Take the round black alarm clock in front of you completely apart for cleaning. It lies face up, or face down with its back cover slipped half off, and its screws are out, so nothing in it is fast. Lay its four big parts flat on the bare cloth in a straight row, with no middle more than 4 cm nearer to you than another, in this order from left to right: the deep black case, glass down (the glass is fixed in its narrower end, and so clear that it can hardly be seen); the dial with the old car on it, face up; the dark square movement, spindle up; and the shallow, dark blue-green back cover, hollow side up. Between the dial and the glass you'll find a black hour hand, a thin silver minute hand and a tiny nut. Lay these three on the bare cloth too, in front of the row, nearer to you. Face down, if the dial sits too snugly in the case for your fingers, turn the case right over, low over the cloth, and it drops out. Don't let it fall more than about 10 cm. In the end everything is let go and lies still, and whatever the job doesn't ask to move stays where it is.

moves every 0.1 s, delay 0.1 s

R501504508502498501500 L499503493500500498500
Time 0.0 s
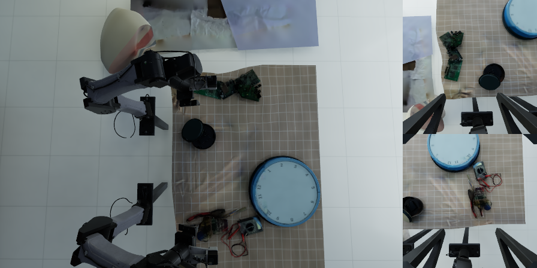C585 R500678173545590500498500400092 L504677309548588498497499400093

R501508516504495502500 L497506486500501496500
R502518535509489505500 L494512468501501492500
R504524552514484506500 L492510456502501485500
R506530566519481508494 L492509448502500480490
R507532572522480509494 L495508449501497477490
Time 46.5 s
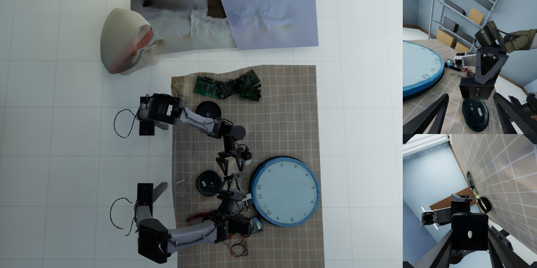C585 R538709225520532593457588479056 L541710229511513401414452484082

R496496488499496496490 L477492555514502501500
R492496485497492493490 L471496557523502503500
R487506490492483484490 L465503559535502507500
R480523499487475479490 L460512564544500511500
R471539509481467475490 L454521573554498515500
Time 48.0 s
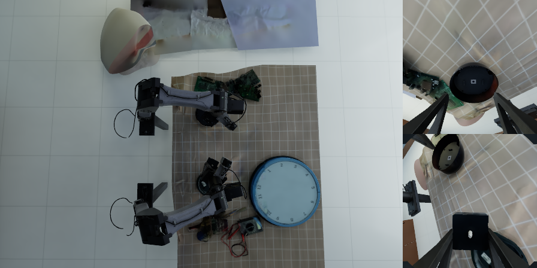C585 R516732236492582557587534464056 L521730298499600502432501427082

R500537500483477471490 L490527511508499502500
R506538496488487481490 L496520505504500500500
R508535495493494487490 L497515502
R510528496496498492490 L497509500
R506528496497499495490 L495507500
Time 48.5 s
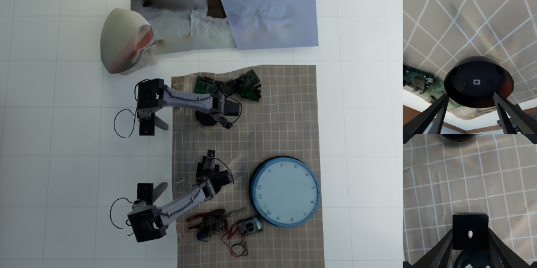C585 R513744237502590544599505485056 L519737301498600510433506426082

R503525496497500498490 L492506500502500503500
R499525495496500501490 L491506500502500504500
R498522495496500503490 L490506500501500505500
R497519495496501503490 L490505500501500505500
R496517495496501503490 L490505500501500505500
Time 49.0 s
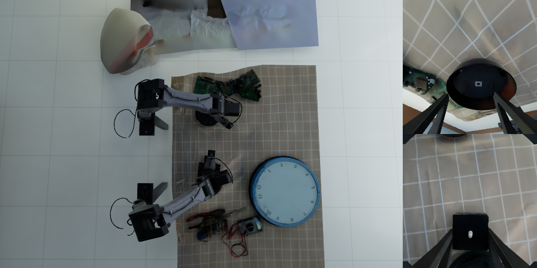C585 R515747238507589544599499486056 L520738301500599510433507426082

R495516495496501503490 L491505500501500504500
R495516494496501504519 L492503500501500504500
R494517494496501504519 L494501500
R494515495496501504515 L496500500
R495511496497501503500 L497499500
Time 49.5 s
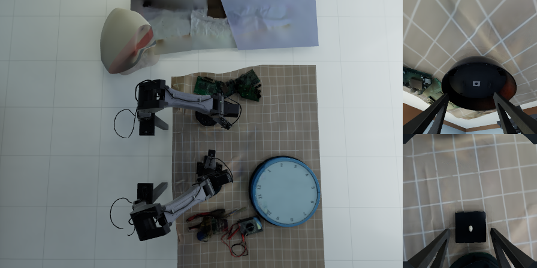C585 R515749237506590543599500486074 L518739301496599512433506426082

R497505498
R498501499
hold
hold
hold
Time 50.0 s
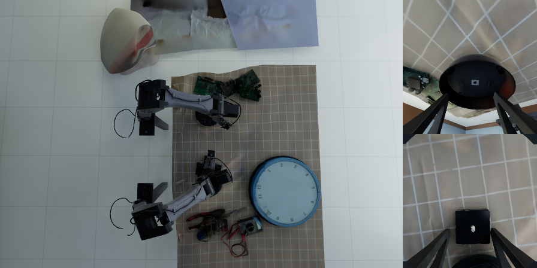C585 R514751236505591541599501486074 L517739301495599512433505426082

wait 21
L499501500
L497503499
L496504499499500500500
L495506500499500501500
L495509500499500502500
L494511500499500503500
L494513500499500504500
L493516500499500505500
L493518500499500506500
L492520500499500506500
L492520500499500506500
L492518500499500506500
L492518500499500506500
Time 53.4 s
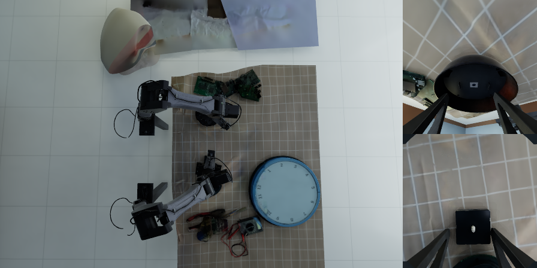C585 R514751236505591541599501485074 L516741301492599512432503426082

L492517500499500505500
L492516500499500505500
L492516500499500505500
L492517500499499505500
L492518500499500506500
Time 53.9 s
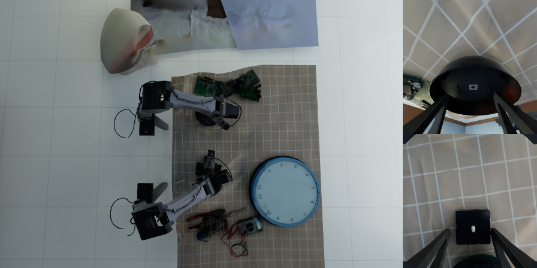C585 R514751236505591541599501485074 L516743301489599512432502426082

L492518500499500506500
L492517500499500505500
L492516500499499505500
L492516500499499505500
L492517500499500505500
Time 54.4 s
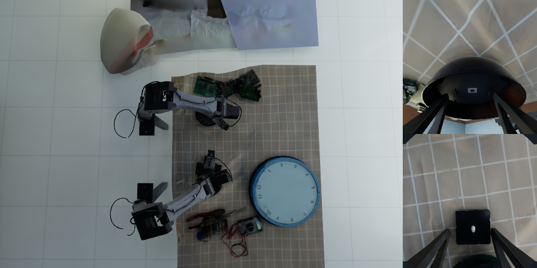C585 R514751236505591541599501485074 L515745301487598512432500426082

L491517500499500505500
L491516500499499505500
L491517500499499505500
L491518500499499506500
L491519500499500506500
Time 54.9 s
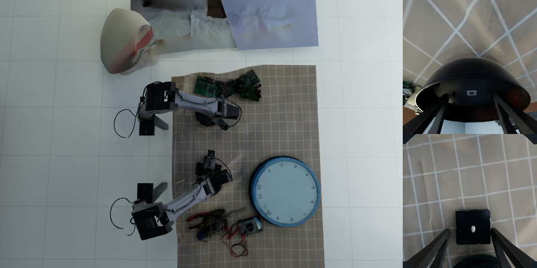C585 R514751236505591541599501485074 L515747301485598512432499426082

L500500500500500500500
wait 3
L499503500
L498505500500500502500
L498505500
L498504500
L498504500500500502464
L498504500500500502464
L498505500500500502481
L499504500500500501484
L499504500500500501484
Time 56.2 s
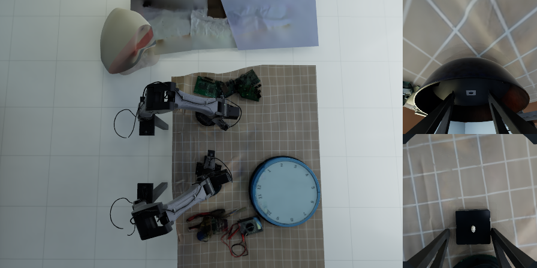C585 R514751236505591541599501485074 L514747301485598512432499426062

L499504500500500501484
L499504500
L499504500
L499504500
L499504500
L499504500
L499504500
L499504500
L499504500
R501497499 L499502500
R502494497 L499500500
R503483494 L499494500
R503473490 L500489500
R503455487 L500483500
R505440486 L500476500
R504432486501500497500 L499469500
R499432487 L498464500
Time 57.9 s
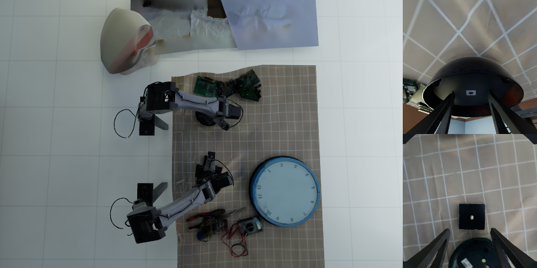C585 R515741234505591541599501485074 L515744301484598512432498426062

R494446489 L496460500
R492459489 L495457500
R492476490500500503500 L494461500
R495485492 L494464500
R498488494 L493472501
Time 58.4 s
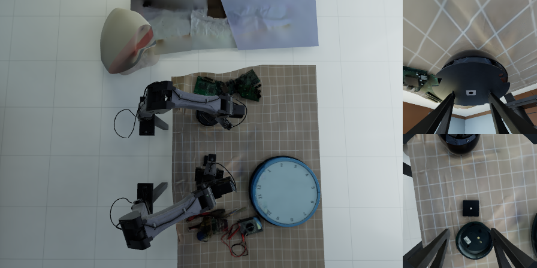C585 R513726232504591540599502486074 L517735301482598513432497426062

R501488495 L493476501
R503487496 L495479500
R504487496 L497480500500500497490
R504488497 L498480500500500496490
R503491499 L498480500500500496490
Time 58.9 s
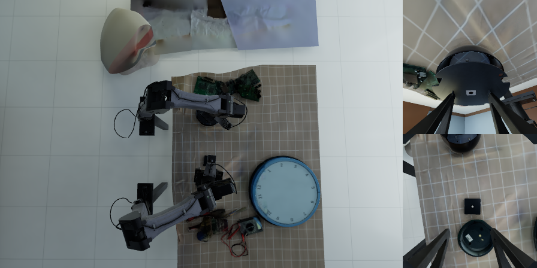C585 R514724231505591541599501485074 L515733301480597513433496426062

R501496500 L499482500500500496490
L499486500500500497490
L500493500
hold
L500503500
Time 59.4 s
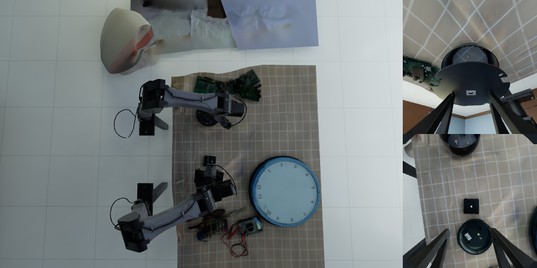C585 R514723231505591542599501486074 L515728301483598513432498426062

L501503500
L501503500
L501502500
L501502500
L501502501
L501502501
L501502501
L501502500
L501502500
L501502500
L501502500
L501502500
L501502500
L501502500
R503498501502498499500 L503497498496502498490
R505496503505496497500 L506493495493503495490
R511491507513491493500 L513481488485507489490
R514487512519487490500 L521470480476511483490
R519483516524484486492 L530460471466515475490
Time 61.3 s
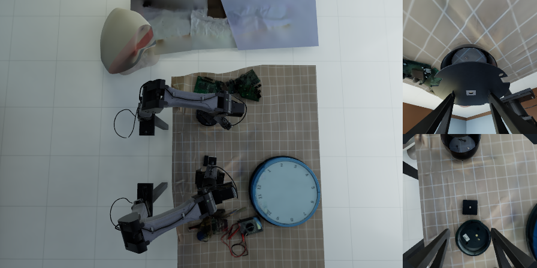C585 R515721231506588547599499489074 L516728300485598509430496429062

R521481520527482484492 L535453466459517469490
R521480522529480483488 L539454459452521465490
R521481523530479483492 L544456453448524461490
R522480523531479482488 L546458449445526459490
R522476523532479481492 L544457447444527457490
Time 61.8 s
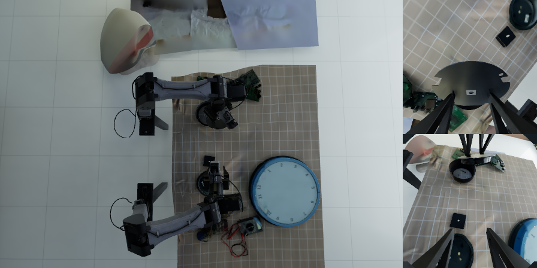C585 R523714235509568573598483504058 L527717290511592463418488445062

R521474522532479480488 L540457447445527457490
R520474522532479480492 L539459450445526458490
R516478524529481483488 L531468461454522466490
R511483525525483486492 L522472471462518472490
R504492530518488490488 L511475483473512479490
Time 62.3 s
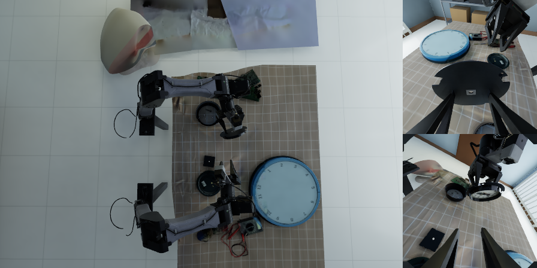C585 R533706242502537593590459515039 L542708274525550417404498471062

R500498536513492494492 L504478490481509484490
R496504541508494497500 L499484494487506489490
R493511542505496501500 L497490496490505493490
R495511533503498502500 L496493497491504495490
R497512524502499503500 L496494497492504496490
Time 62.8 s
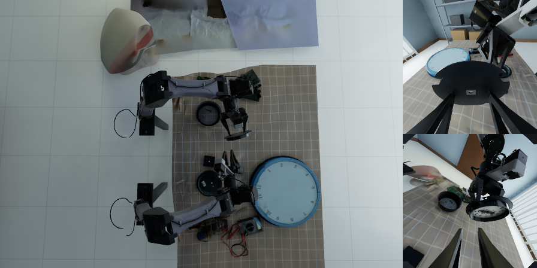C585 R534704255497525597584448516029 L545704271525534409403508476062

R499510515 L496494498493503497490
R499512510500501503500 L497494499495502497490
R497514507499500504500 L498496500496502499490
R496515506498500504500 L499497501
R496514506498500504500 L500497501
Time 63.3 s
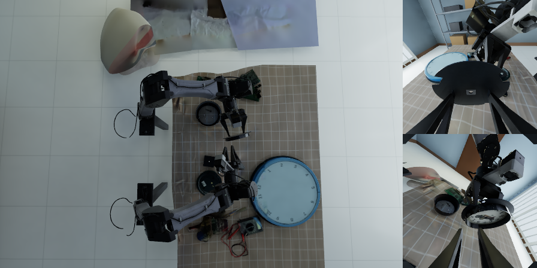C585 R535703257498523597583447515029 L544703270523528407403509479062

R496514506498500504500
R496514506498500504500
R498512503498500503500
R501509501
R501505499
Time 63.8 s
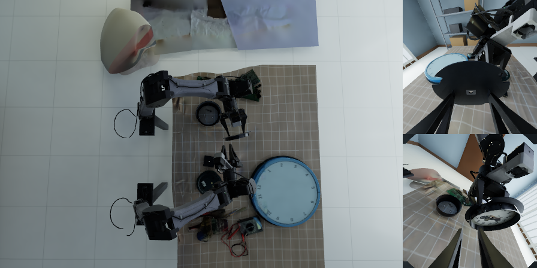C585 R534706259496524597585450516029 L544703270523527406403509479062

R501502499
hold
hold
hold
hold
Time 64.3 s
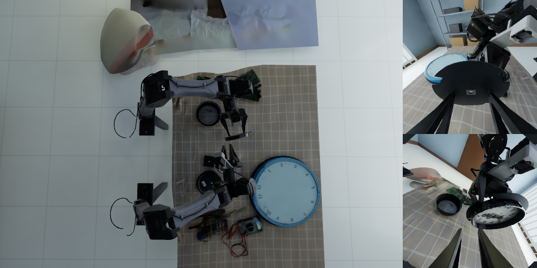C585 R534707259496525597585450516029 L544702270523527406403508479062

R500500502
R499501504
R499502510
R499502515
R499503519
R500503520
R502502516501501499500
R503501512
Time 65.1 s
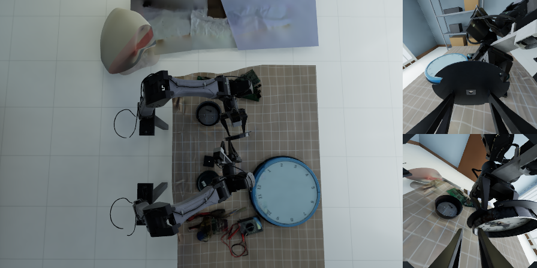C585 R533708264495525597585451517029 L544702270523527406403508479062

R503500507
R503499504
R502499503
R501499503
R501500503
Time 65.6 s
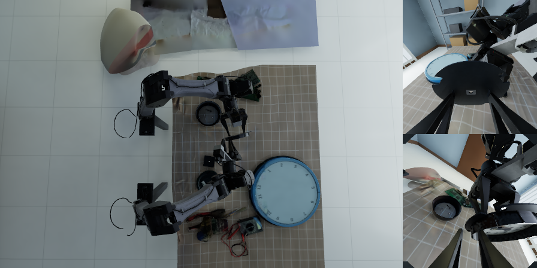C585 R533709266496524597585450516029 L544702270523527406403508479062

R500500502
R500500502
hold
hold
hold
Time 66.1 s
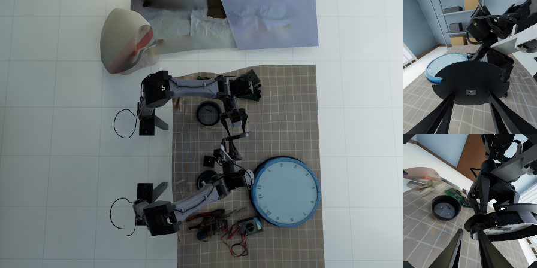C585 R534709266497524597585450515029 L544702271523528407403509479062

R499499501500500500472
R499499501500500500472
R499500501500500501490
R498499500
R498499500
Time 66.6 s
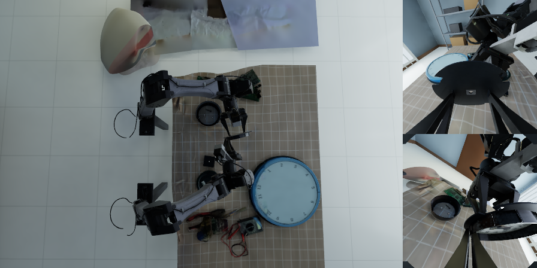C585 R534709267498525597586451515005 L544702271523528407403510479062

R499499500
R498499500
R499499500
R499499500
R499499500
hold
hold
hold
R499499500
R499499500
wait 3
L499500500499499501523
L500500500499499501523
L499500500500500499517
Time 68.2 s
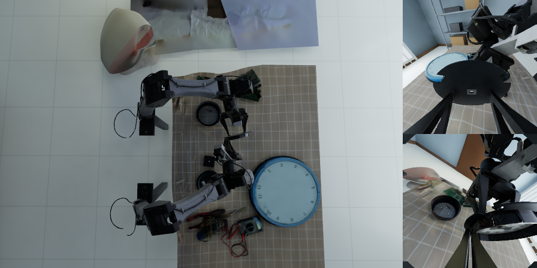C585 R534709267497525597586451515005 L544702271523528407403506478075

R501497500 L498501500501501495500
R501496500 L498501500502502493500
R501496500 L498501499502502493500
R501497500 L498501500502502494500
R501497500 L498501500501502495500
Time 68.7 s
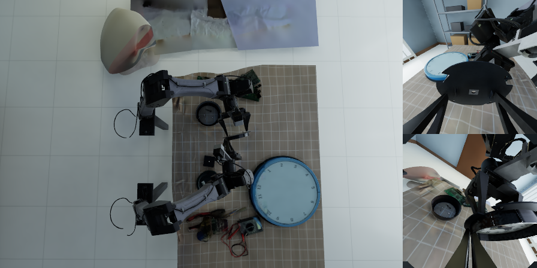C585 R534710267497525597585450515004 L544702271524528407403504477084

R501497500 L497499504501501496500
R501497500 L496497507
R501497500 L493494517
R501497500 L490490528
R501496495 L488489540501497504489
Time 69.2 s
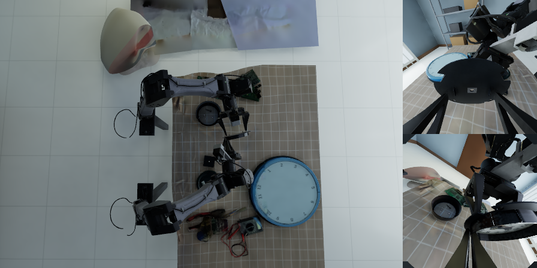C585 R533710267497525597585450516004 L543702274524528407403512479084

R502495491501500500497 L484493545503495508489
R500496484497499498497 L476512540512487520478
R497497478493499496497 L471526536521479530483
R491505476480498490497 L466540532532469539475
R485514476468497485497 L465540533540462542483
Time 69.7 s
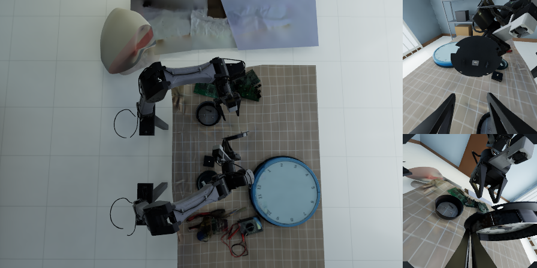C585 R532710264494529595584450521004 L535706289530548417407498464050

R477525479455495480497 L469542538545456543475
R470532479446494477497 L472548541547453545483
R464537480440493476497 L471554543547452545485
R466538476437493475497 L468555547547452543493
R474536470436494473497 L470554543540459535500
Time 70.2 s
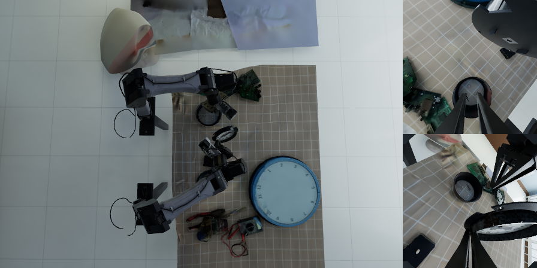C585 R520721264498577564568454557004 L525721298523592469437490423019

R481534465436496472497 L472556538532467529500
R486530463438497471497 L478557530522477521500
R490528462440497471497 L486553523515485512500
R497531462450499476497 L495544516511491505500
R503537463458502481497 L502538512509494501500
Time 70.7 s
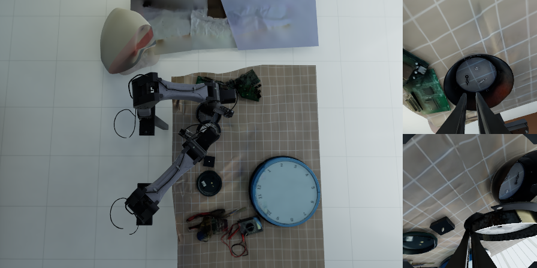C585 R509732263519598512549481585004 L517739305502600493459495409019

R509539465470505487497 L506527510508496500500
R510538467479505491497 L506520509507497500500
R510532473486504493497 L504512508506497500500
R509527480490503494497 L501509508506497501500
R506526479490502496497 L499507508506497502500
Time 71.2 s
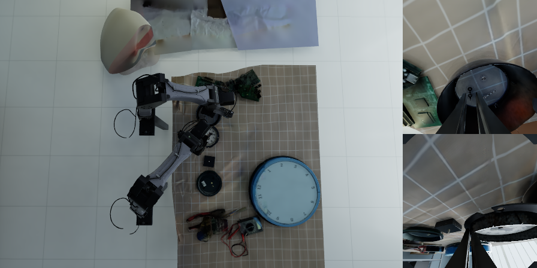C585 R509742259529595491548494587004 L518747306504600495461497408019

R504526478489502497497 L498506508506497503500
R503524477488502498497 L497506508506497503500
R502521476487502499497 L497506508506497504500
R501521475487502499497 L497505506505498503500
R501521475487502499497 L498503504504499502500
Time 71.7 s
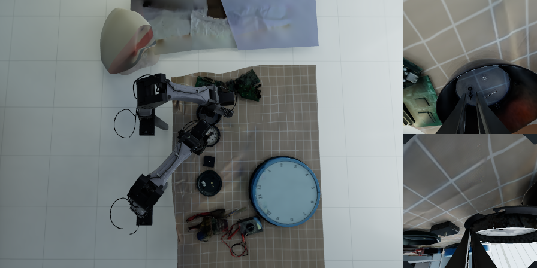C585 R510744260531595492548491587005 L518748307503600498462499408019

R501521475487502500514 L500500503
R501521475487502500514
R501519475487502499511
R502509481490502498500
R504499488494501497500
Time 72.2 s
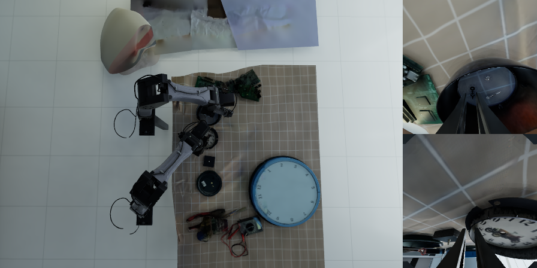C585 R509750256530594485549499587017 L518749308502600501463502407019

R504495494497501498500
R502496496
R500497497
R500497499
R501498500
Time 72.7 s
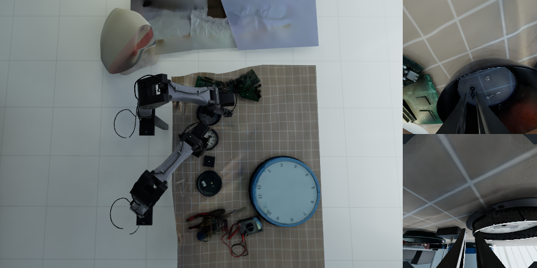C585 R509750254532593480549502587017 L518749308502600501463502407019

R501498501
R501498501
R502498502
R502498502
R501498502
R501498502
R500499502
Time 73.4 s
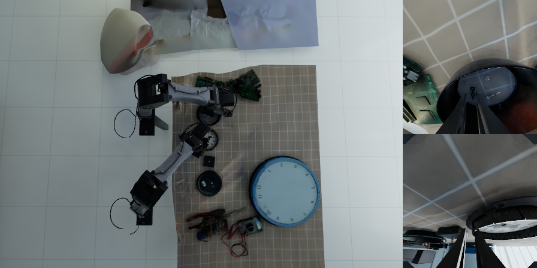C585 R510749254531593480550502587017 L518749308502600501463502407019

R500499502
R500499502
R500499502
R500499502
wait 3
L500502499499500501500
L499505498499500502500
L498506498
L497506498499499503500
L497505498
L497505498
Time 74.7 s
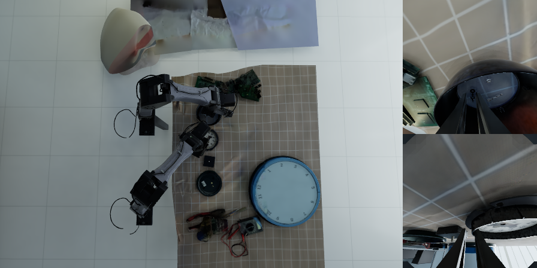C585 R510749254531593480550502587017 L518750308500600501463501407019

L497505498499500502500
L497505498
L496506498499500503500
L496506498
L500500500500500500500
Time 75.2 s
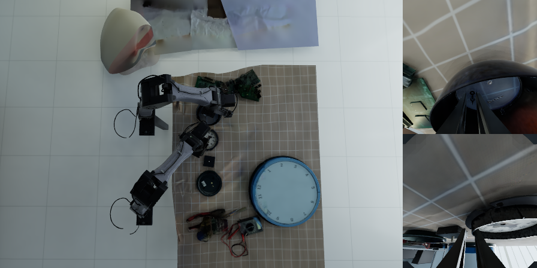C585 R510749254531593480550502587017 L517751308499600501463500407019

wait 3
L499503500500500501500
L497506500500500502500
L497506500
L497505500
L497505500500500502482
L497505500500500502482
L498505500500500502492
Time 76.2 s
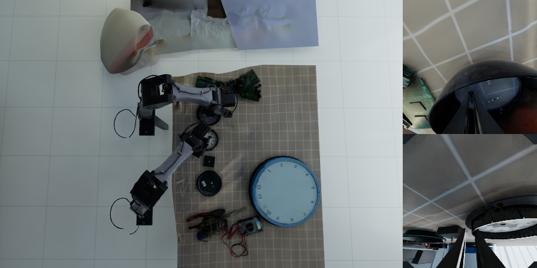C585 R510749254531593480550502587017 L517751307498600500463500407009

L498505500500500502492
L498505500500500501492
L498505500
L498505500
L498505500
L498505500
L498505500
L498505500
L498505500
L498505500
R499495501 L498502500
R498491502 L498500500
R496475503 L498491500
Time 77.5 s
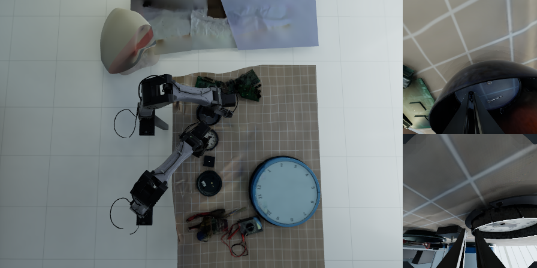C585 R510749254532593481550501587017 L517751307498600500463499407009

R493460501 L498482500
R490445491502506502500 L498468499
R486435481504512503500 L499455499
R482439460510526507500 L496447498
R480448445515537511500 L491442496
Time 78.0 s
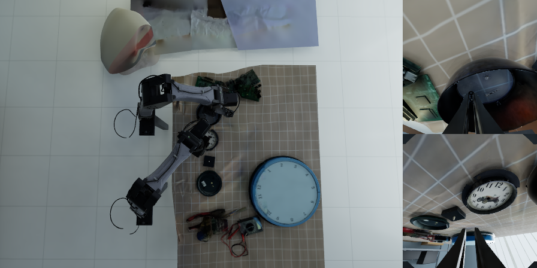C585 R510732255532593484555495583017 L518747307496600500463498407009

R479459429520548514512 L477447488
R476468425522554516512 L466453481
R470474428524555518518 L453464472
R469474435526555518512 L441476469
R470475441527554518518 L437485468
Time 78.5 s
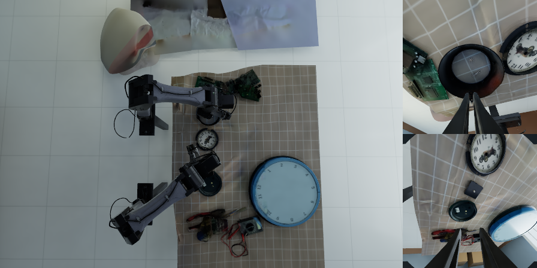C585 R508713228519598498594483531038 L510733301498600500460500408009

R470476445528552517512 L440487470500497499492
R473483461523541515518 L452493476500496498492
R475490475519530514513 L461500482500495498492
R480498493512516511513 L476511491500495498492
R484503502508507509506 L486519497500495498492
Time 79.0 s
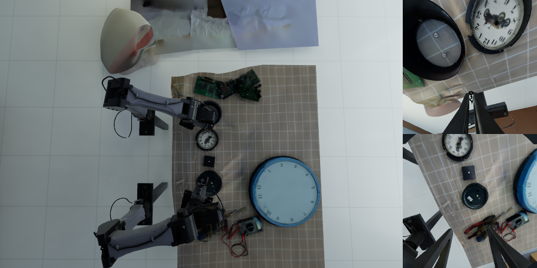C585 R502702207514598517595492469066 L491733291496600501459499409009

R487504504505503507500 L497522499499496496492
R489505503504501505500 L503523499499497494492
R490505502503501504500 L505525499499498494492
R491505502503501504500 L505527499499499495492
R493503501502500503500 L506525498499499495492
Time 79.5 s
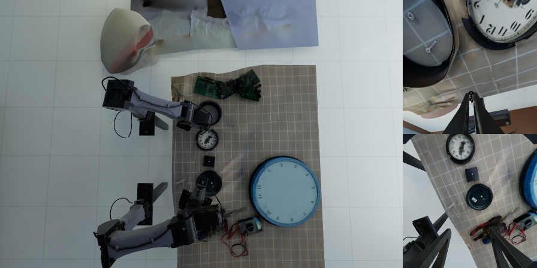C585 R500702208510597521594498465070 L487743291494600501462499408009

R496501500 L506522498499499495492
R497500500 L506515498499499495492
R498500500 L505510498499499495492
L504504499499499495492
L502502499499499496492
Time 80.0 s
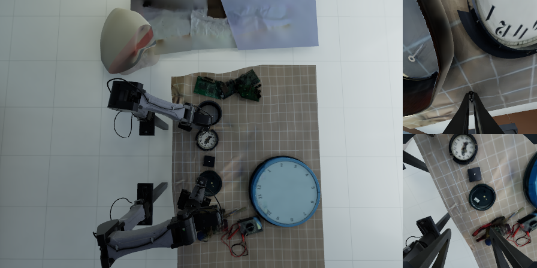C585 R499703208508597523594501465070 L488750291496600501462499408009

L500500499499499497492
hold
L499500500500499498514
L499500500500499498509
L499499499500499498507
